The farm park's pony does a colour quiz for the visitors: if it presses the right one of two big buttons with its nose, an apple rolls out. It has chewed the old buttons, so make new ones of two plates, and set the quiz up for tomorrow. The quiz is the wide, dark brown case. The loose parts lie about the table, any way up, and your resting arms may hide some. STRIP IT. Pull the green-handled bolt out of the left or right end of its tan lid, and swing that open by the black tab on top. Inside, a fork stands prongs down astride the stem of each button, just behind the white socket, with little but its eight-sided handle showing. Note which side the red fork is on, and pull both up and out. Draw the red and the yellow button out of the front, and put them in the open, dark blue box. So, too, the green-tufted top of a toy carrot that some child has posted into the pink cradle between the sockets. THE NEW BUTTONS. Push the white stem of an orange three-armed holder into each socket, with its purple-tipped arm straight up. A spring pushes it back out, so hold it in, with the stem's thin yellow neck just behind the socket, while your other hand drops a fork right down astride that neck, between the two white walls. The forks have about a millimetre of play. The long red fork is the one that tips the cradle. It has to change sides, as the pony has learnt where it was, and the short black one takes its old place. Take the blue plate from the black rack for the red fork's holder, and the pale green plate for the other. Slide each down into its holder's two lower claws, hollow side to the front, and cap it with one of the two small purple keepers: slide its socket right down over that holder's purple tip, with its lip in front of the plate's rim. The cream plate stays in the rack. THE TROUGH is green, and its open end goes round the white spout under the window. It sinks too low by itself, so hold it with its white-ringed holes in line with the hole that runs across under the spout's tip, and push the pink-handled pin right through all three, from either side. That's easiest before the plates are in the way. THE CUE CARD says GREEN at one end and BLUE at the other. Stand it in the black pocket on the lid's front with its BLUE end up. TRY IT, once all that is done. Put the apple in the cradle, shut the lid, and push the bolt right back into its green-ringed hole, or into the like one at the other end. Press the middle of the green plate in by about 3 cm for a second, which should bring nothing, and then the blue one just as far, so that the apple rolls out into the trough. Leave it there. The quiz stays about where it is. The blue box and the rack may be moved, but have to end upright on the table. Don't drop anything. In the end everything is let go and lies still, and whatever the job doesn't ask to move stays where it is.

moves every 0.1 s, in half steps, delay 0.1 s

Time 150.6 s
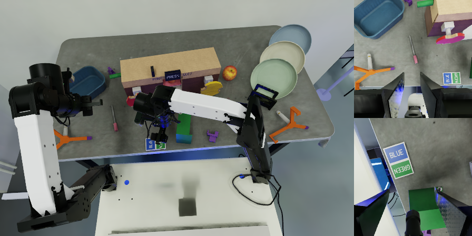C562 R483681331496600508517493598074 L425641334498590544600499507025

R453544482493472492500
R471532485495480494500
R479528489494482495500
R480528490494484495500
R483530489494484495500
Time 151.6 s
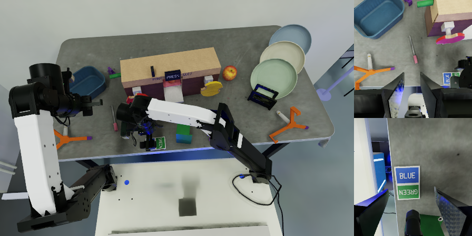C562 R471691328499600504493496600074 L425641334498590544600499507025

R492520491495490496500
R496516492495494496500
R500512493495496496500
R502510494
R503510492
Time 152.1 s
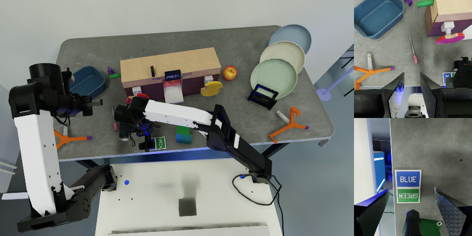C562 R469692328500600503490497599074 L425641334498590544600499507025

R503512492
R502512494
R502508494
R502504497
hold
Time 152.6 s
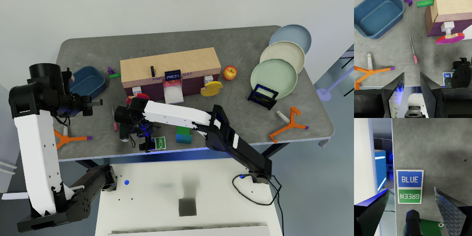C562 R470693327501600502489499599074 L425641334498590544600499507025

hold
R498516499
R497530498
R495532496
R494518498
R496514499
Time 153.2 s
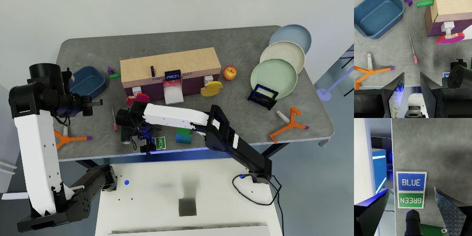C562 R470699326502600501488499599074 L425641334498590544600499507025

R496514499
R496514499
R496512499
R496514499
R496514499
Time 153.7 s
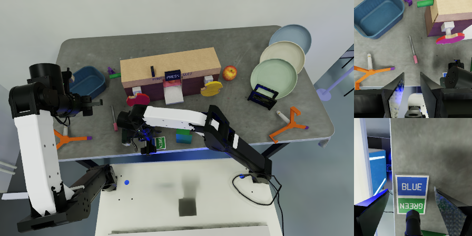C562 R470702326502600501488499599074 L425641334498590544600499507025

R496510499
R497508498
R498504499
hold
hold
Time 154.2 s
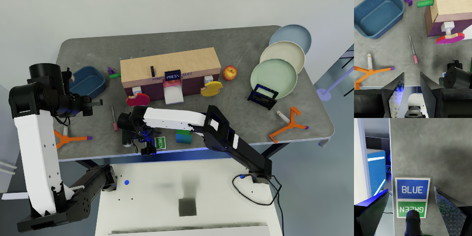C562 R470704326501600501488499599074 L425641334498590544600499507025

R497504500
R497510500
R497512500
R500514500
R500510500
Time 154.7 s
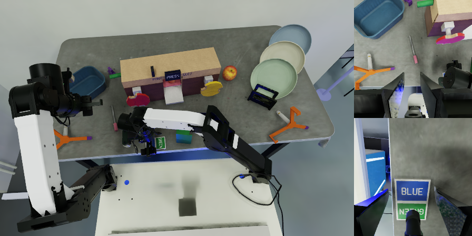C562 R469705326501600501488499599074 L425641334498590544600499507025

R500506500
hold
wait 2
R497500500
R499500502500502503460
R500502500500502503460
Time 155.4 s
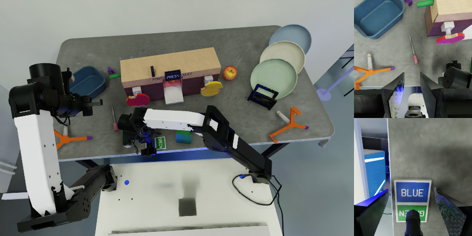C562 R469706326500600501489499599062 L425641334498590544600499507025

R500502500500500500460
R500502500500500500460
R502500501500500500460
R500500500500500500460
hold
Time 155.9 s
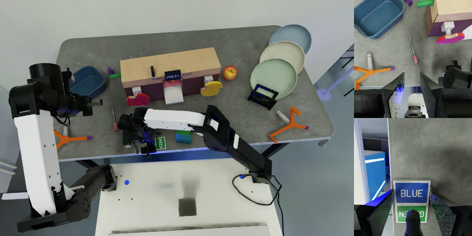C562 R469706326500600501489499599057 L425641334498590544600499507025

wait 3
R501456506502504501490
R500412510506508502490
R494394528512520507490
R496400542518530509490
R497410550520534513490
R500416556522536514490
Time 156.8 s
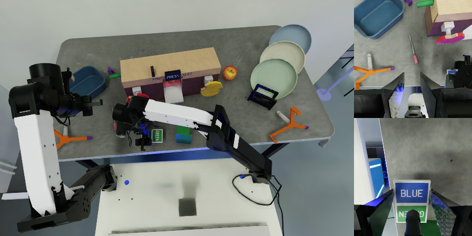C562 R466687332494599511505489599057 L425641334498590544600499507025

R502418557523534515490
R503418558524534518490
R507420556525534519490
R509422554524532521490
R510422556526532522490
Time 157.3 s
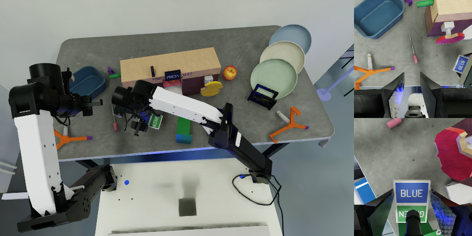C562 R467671345488595530532475592057 L425641334498590544600499507025

R510424556526532525490
R515426557528532526490
R515428557528530526490
R516430555529530527490
R517430553528530529490
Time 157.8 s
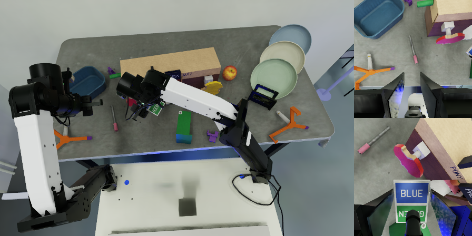C562 R470657357481584551556467576057 L425641334498590544600499507025

R520430553528530529490
R521430554528530529490
R526432555530530530490
R527434556530528530490
R532434557531528532490
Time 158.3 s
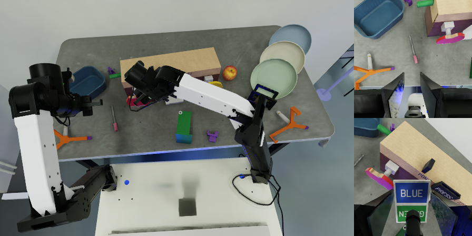C562 R476646368479569570576467555057 L425641334498590544600499507025

R533434558531528532490
R536438558531526532490
R539442558533524533490
R542448557534524531490
R540452553533520530490
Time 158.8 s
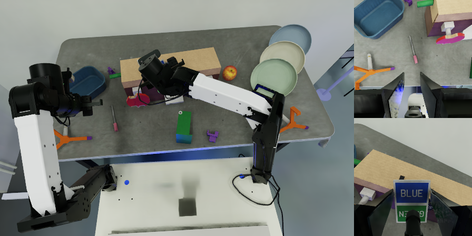C562 R484637380482548586591475533057 L425641334498590544600499507025

R528460536524514521490
R524468528523510520490
R523474525524510518490
R523476525524510518490
R520472523519510517490
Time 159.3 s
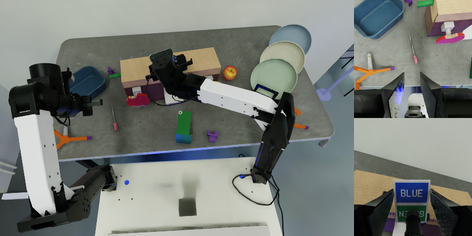C562 R490636388484532593596483522057 L425641334498590544600499507025

R515478514515506514490
R513484510513504510490
R512490507510504507490
R511490506510504507490
R511490506510504507490
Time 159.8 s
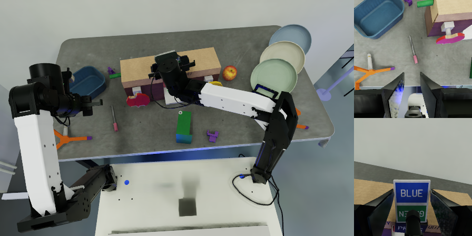C562 R492637390484525596597487519057 L425641334498590544600499507025

R511490506508504506490
R508488503505504504490
R506486502
R504484501
R504484501
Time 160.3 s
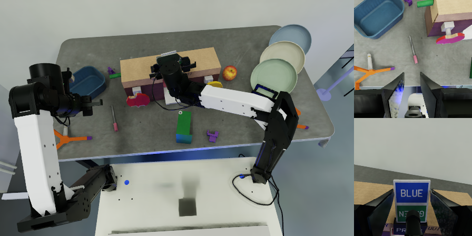C562 R492638391485523596598488518057 L425641334498590544600499507025

R504484501
R504484501
R504488501
R503490500
R501492498
R501494498
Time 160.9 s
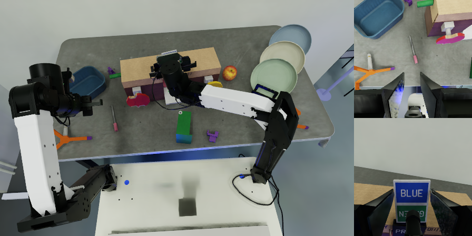C562 R493637391486522597598489517057 L425641334498590544600499507025

R502496501
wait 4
R500504497
R499506494500498503490
R500512497
R498516499
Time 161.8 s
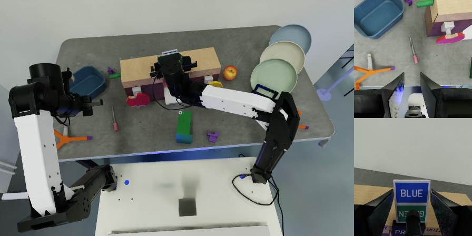C562 R493637391486521597598490517057 L425641334498590544600499507025

R495514496506500505490
R495514494513498510490
R498510493516498512490
R503506492514498511490
R505504494513500513490
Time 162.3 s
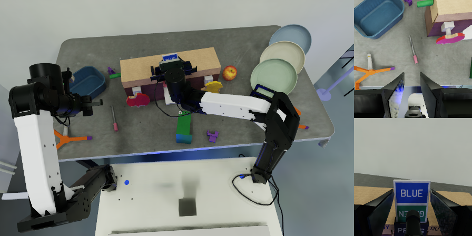C562 R493639389484511598598495517057 L425641334498590544600499507025

R505506494511498511490
R505510494510498510490
R504512495510500507490
R500516497506500502490
R498520499
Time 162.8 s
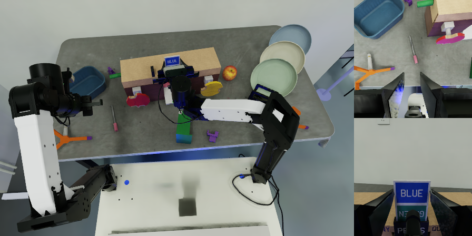C562 R495639388484502599599501516057 L425641334498590544600499507025

R497522500
R497526500500498497490
R499528502
R497530500
R497526500
